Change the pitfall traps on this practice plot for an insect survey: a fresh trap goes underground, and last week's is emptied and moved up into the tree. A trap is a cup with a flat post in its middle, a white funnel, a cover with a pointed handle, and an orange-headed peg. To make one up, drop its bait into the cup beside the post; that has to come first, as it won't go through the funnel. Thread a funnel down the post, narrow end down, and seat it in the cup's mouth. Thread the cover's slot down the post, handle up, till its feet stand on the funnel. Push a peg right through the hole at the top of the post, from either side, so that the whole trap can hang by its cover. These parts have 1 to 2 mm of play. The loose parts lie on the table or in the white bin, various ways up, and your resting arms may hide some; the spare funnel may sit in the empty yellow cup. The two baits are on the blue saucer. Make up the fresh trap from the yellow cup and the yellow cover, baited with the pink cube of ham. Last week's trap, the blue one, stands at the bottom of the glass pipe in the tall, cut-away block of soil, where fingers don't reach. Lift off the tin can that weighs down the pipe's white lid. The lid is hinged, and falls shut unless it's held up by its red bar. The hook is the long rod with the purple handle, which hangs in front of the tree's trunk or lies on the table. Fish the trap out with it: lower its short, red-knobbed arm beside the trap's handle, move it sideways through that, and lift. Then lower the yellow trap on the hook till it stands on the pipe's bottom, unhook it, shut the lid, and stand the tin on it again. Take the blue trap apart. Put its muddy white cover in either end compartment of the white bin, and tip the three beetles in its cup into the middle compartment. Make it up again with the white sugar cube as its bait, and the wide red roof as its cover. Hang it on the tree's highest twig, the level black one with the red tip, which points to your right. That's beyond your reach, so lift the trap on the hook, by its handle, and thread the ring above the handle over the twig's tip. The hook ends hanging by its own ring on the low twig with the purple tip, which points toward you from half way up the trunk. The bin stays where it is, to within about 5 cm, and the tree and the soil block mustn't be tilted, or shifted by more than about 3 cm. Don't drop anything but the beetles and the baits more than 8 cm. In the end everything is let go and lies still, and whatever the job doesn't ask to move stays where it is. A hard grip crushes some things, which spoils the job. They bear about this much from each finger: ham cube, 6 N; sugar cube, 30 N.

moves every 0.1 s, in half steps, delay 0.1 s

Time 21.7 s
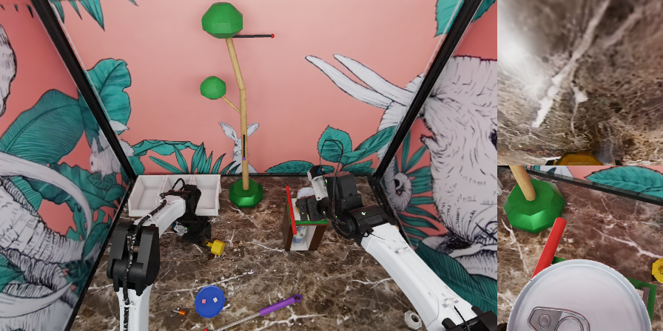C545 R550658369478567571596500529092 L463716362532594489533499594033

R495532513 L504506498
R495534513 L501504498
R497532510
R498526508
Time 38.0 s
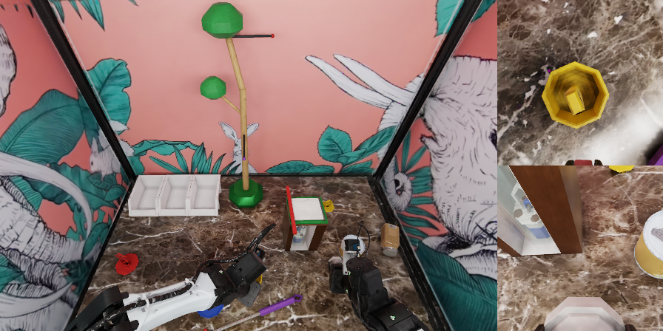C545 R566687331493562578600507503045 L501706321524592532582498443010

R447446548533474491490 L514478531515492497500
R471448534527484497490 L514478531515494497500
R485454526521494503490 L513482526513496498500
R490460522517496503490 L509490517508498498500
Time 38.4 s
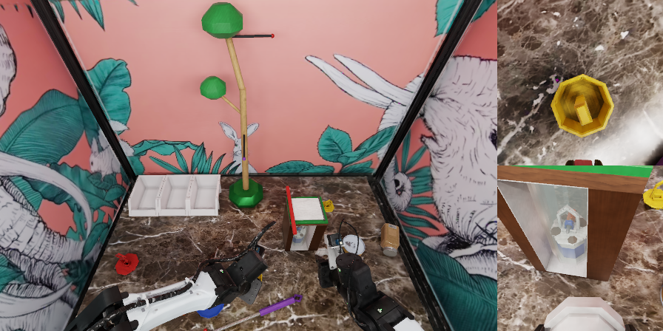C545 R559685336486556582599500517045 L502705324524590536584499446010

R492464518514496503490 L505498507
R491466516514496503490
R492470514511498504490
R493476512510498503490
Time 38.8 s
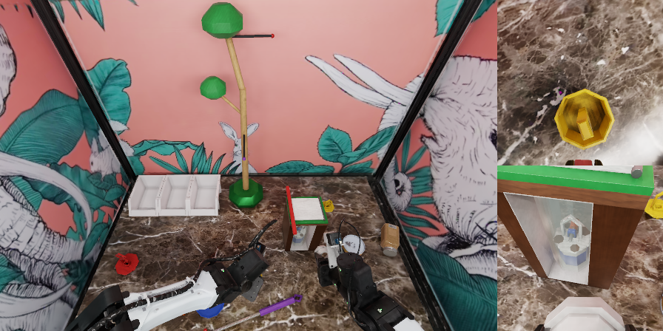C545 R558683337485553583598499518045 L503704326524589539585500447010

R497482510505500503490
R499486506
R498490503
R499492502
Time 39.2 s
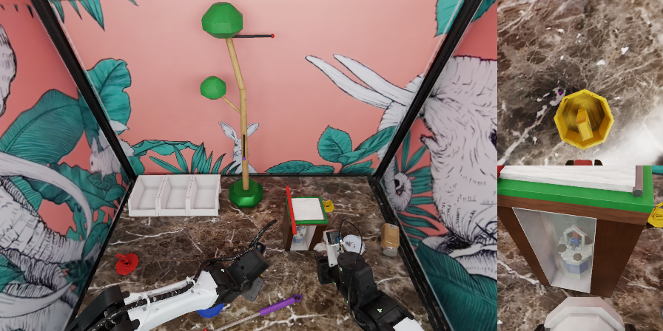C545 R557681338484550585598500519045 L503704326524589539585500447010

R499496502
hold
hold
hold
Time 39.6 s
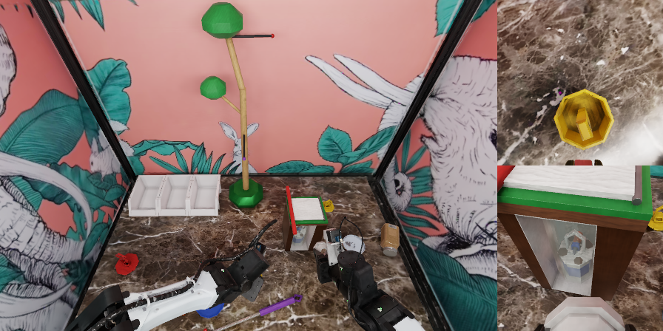C545 R557680339483550585598500519045 L503704326524589539585500447010

hold
L504502498500516500500
L508504498500530500500
L507506499500536500500
L503508499499538502500
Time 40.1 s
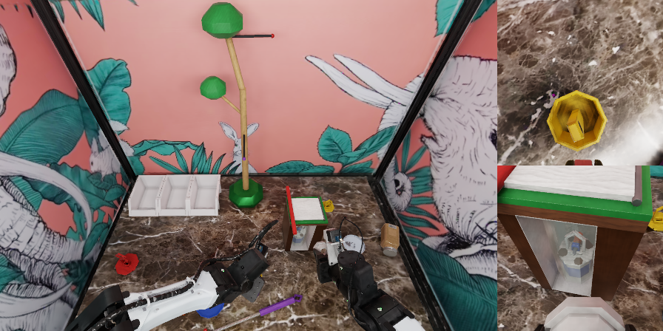C545 R557680339483549585598500519045 L504704325527589537581500441010

L497510501501536503500
L497510498501536503500
L497512498501536503500
L497512498499536502500
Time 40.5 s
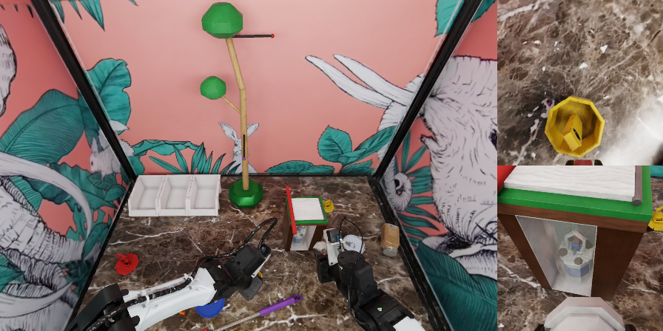C545 R557680339483550585598500519045 L505704326532589533571501430010

L498512499500536500500
L499512497500536500500
L500514496499536502500
L499514497499536502500
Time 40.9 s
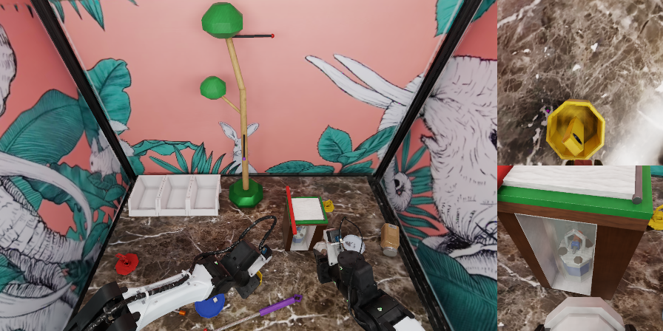C545 R557680339483550585598500519045 L504705327536589529560501420010

L499512497499536502500
L500508500498534499500
L501506498499536497500
L503504499499536497500
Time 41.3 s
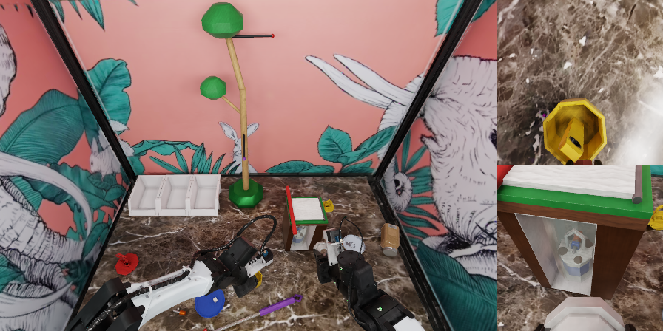C545 R557680339483550585598500519045 L504707327539589523547502412010

L503502499499536497500
L505500498499536497500
L505498498499536497500
L502500497498536499500
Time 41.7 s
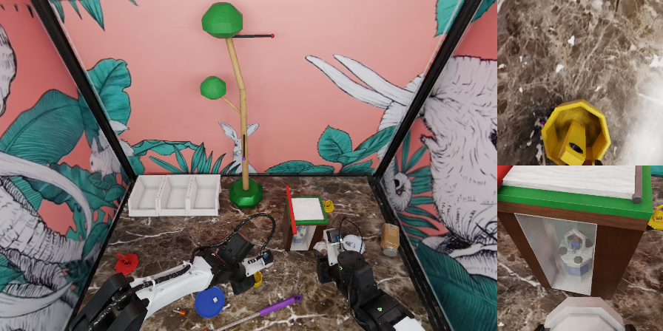C545 R557680339483550585598500519045 L504708328542589517534502406010

L500500496497536501500
L498502495496536500500
L498502495496536500500
L498502492496536500500
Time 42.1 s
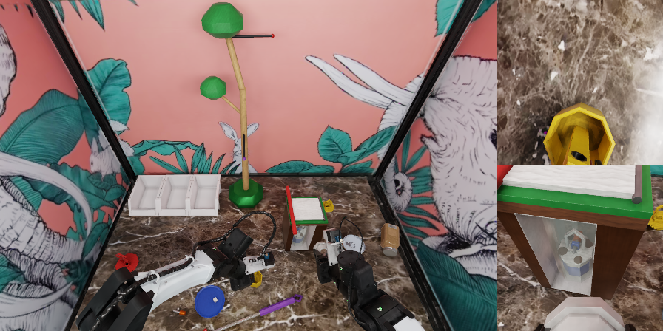C545 R557680339483550585598500519045 L504709329544589511519503402010

L499502490496536500500
L497502489494536499500
L497502489494536499500
L494504490494536499500
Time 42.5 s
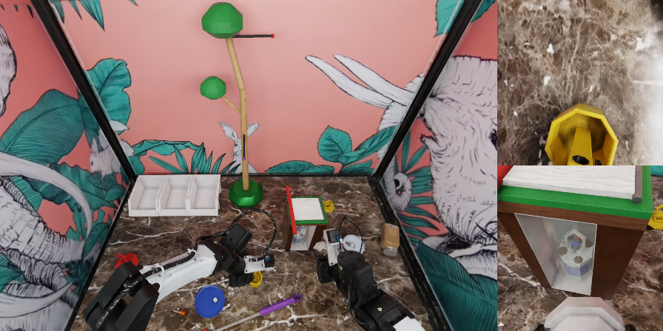C545 R557680339483550585598500519045 L504710330544590505504503400010

L495502488494536499500
L495502488494536499500
L498502492492530498500
L499502497492524498500
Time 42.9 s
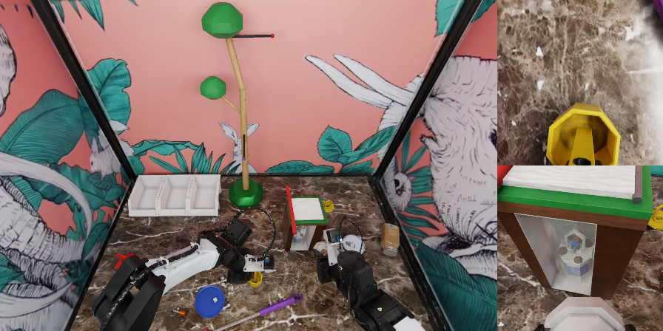C545 R557680339483550585598500519045 L504711331543590498489503401010

L498500495492518498500
L498498492492512498500
L496496486492508498500
L498496487490506497500
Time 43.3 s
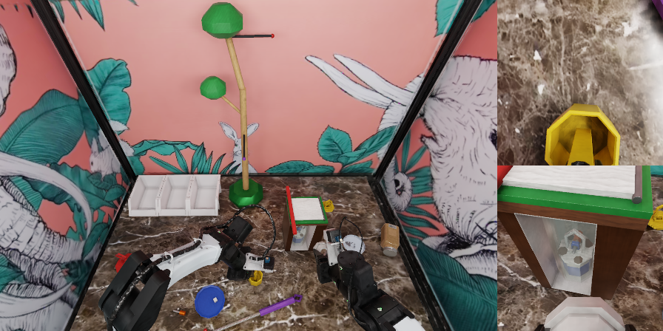C545 R557680339483550585598500519045 L504711332543590495482503402010

L498496487490504497500
L497496489491504495500
L497498489493502496500
L499498493
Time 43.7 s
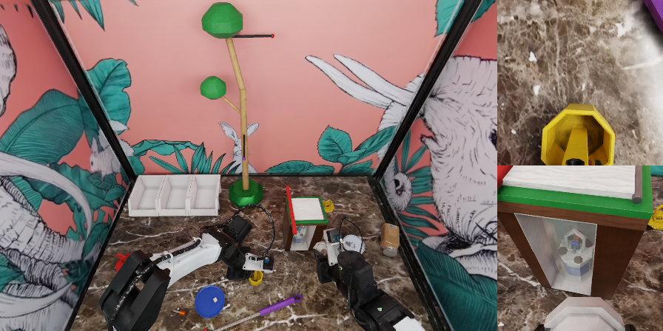C545 R557680339483550585598500519045 L504711331543590493481502402010

L501500494
L500500496
hold
hold
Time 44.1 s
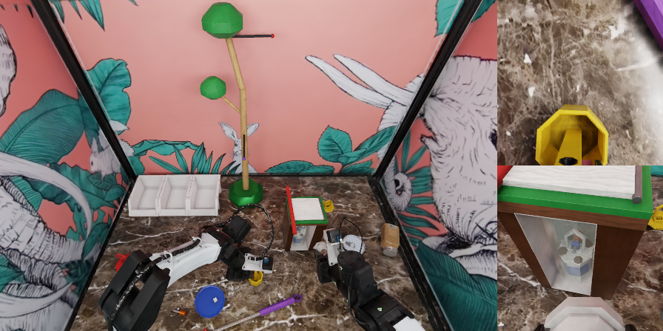C545 R557680339483550585598500519045 L504711330545589491480500402010

hold
R476502477487484515490 L500502500502500501540
R453506453471470532490 L500502500502500501540
R427484433461454552490 L500502500502500501536
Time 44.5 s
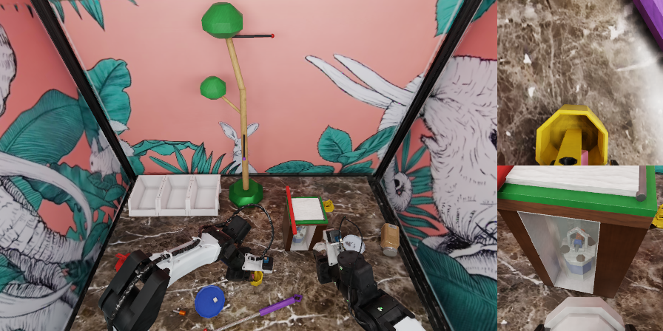C545 R556680338480552583598503522045 L504711330545589491480500402039

R411466422458444566490 L499502502502500501515
R407456420457440572490 L497502501501500503508
R408454418457440572490
R408456423453442570490 L487476502500500500500
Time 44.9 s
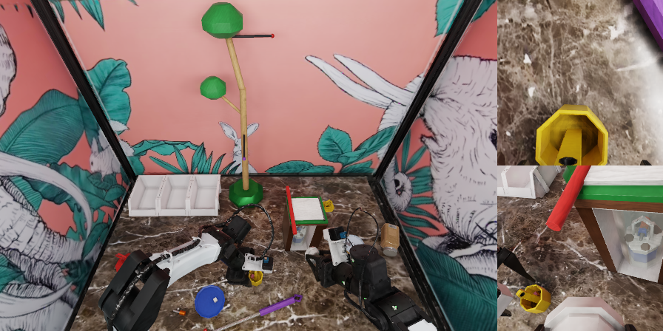C545 R547673331449553568586535538045 L504711330545589491480500402064

R405456428453442567490 L476452505
R401450444456442569490 L453436482505498491500
R399440459460444571490 L436420463511494481500
R392422475467444574490 L413428423510490474500
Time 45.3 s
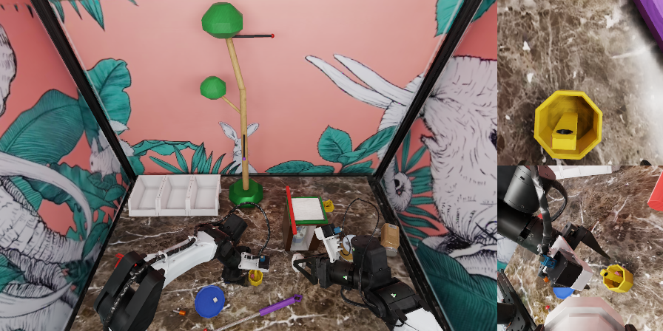C545 R534668324420544541559568543045 L499707329544589491482499402064

R384406489473444576490 L408448402509488468500
R381404490474444575490 L415446394509490452500
R389406490472448574490 L428430397513492436500
R406434488476454558490 L450398414518494416500
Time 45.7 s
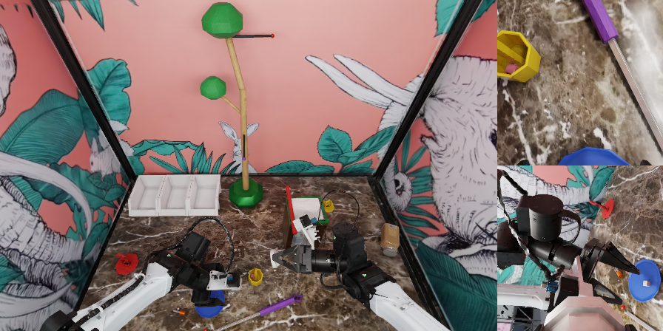C545 R516662325403519514523591534045 L481700313558582499492505400064

R423460486482460545490 L469376420519498405500
R455472482492472530490 L482370439519500402500
R480470482503482520490 L488370452518500404500
R497464480510490515490 L495376476518496411500
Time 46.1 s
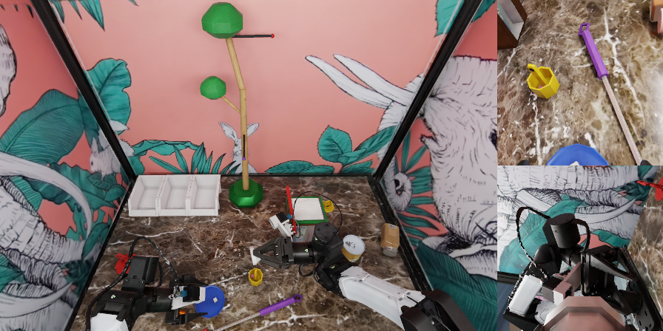C545 R504660326400500498500598521045 L472683305585550517508520402064

R501476482510492510490 L498378495520492420500
R499488486506494506490 L519382523534492427500
R499496486503494502490 L527388513534500441500
R500502488 L548362529551498435500
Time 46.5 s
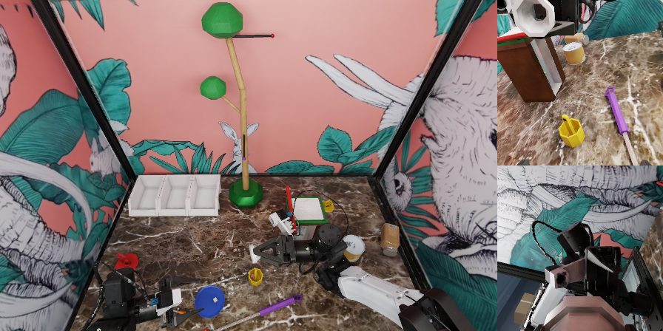C545 R504656325400495496495597525045 L471672305594518529524525406064

R499506493 L583378545539504439500
R500506496 L615388561531510442500
R499506497 L627402568523510447500
R501506498 L632414571517510450500
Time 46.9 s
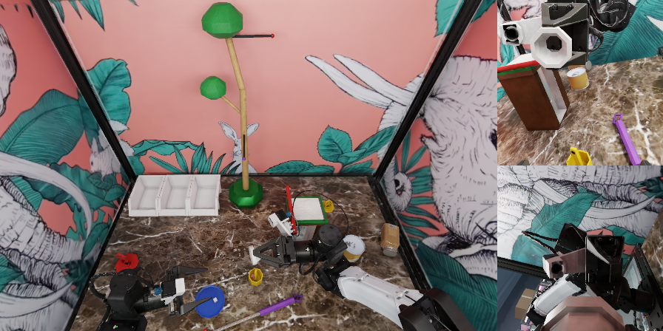C545 R504655323400495493493596526045 L478667311597504523522525406064

R501506498 L606420553518504455500
R501506498 L571418538523498460500
R500504500 L528410527529490466500
L493404517532486472500
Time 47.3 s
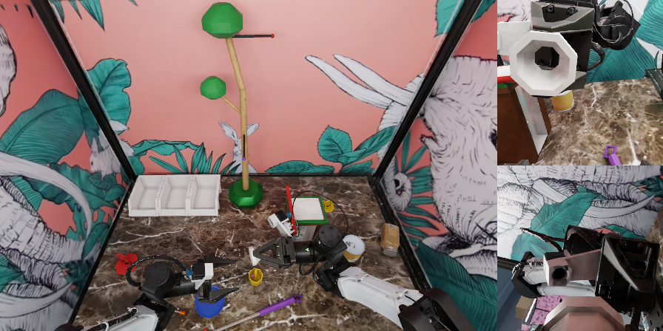C545 R504656323400495493494597525045 L494670316599497514514515402064

L491428511524488482500
L494450510515490486500
L494458510511492488500
L496468507509494492500
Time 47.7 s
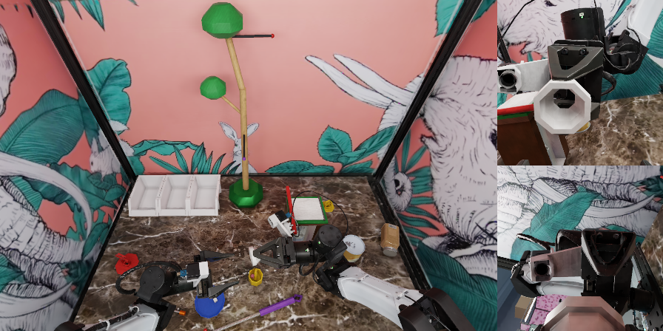C545 R504656323400495493494596526045 L493661318597486517520524405064

L497480505505496496500
L498492503
hold
L501504503
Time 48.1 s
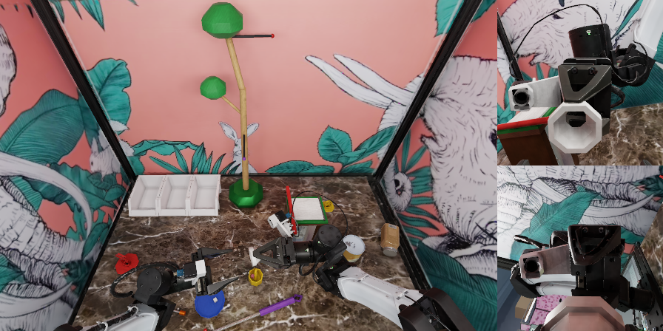C545 R504656323400496493494597525045 L493657318597482519523527407064

L502506501
L500506500
L500506500
L500506500
L500506500
hold
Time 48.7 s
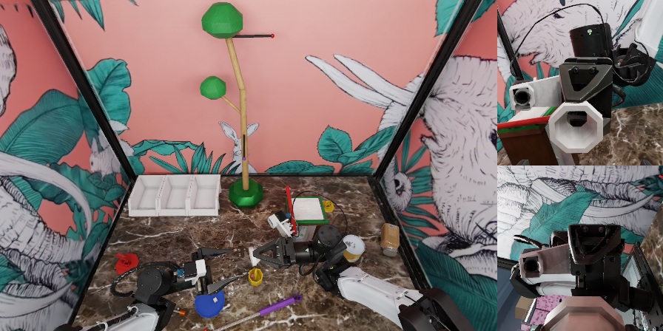C545 R504656323400496493494597525045 L493657318597482519523527407064

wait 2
L516502509
L530502517499502497500
L530502517
L532500513
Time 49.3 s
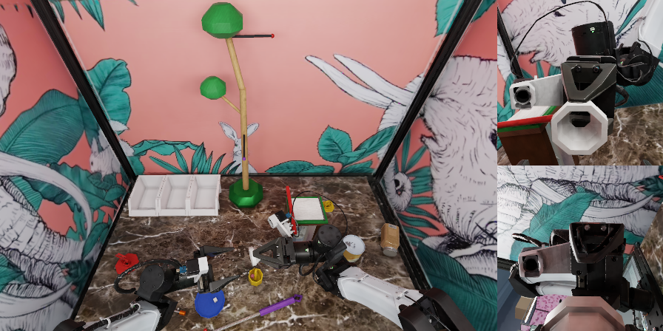C545 R504656323400496493494597525045 L494657320597483519523526406064

L527490509505500496500
L524488507506500497500
L523492508
L520494505
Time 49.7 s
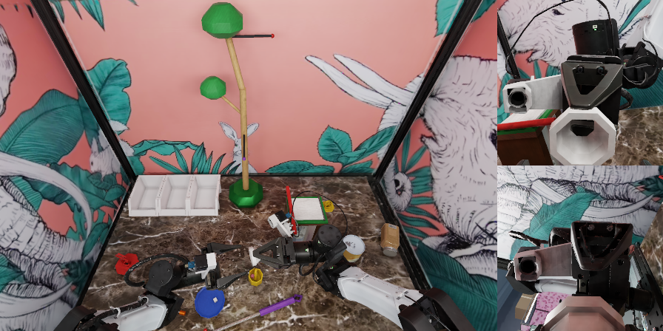C545 R504656323400496493494597525045 L498658322597483519522523405064

L523496504
L525500505
L525502505
L523502504
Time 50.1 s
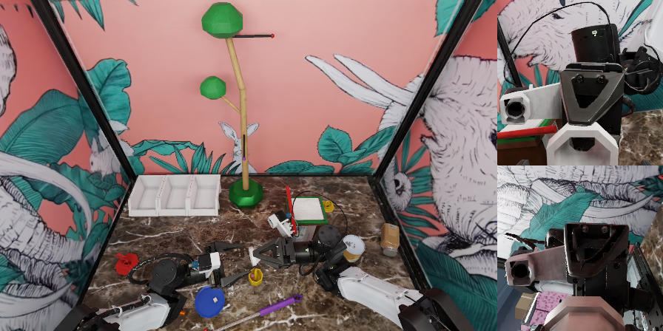C545 R504656323400496493494597525045 L501656322597481518523525406064

L520502505
L513504505
L509506505
L508506502
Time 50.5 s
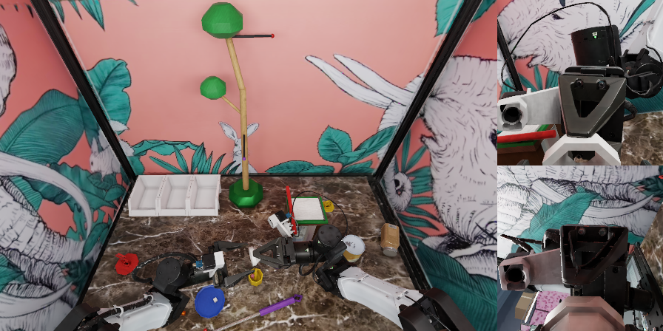C545 R504656323400496493494597525045 L503656322596481519523525406064

L508506502
L508506502
L506504501
hold
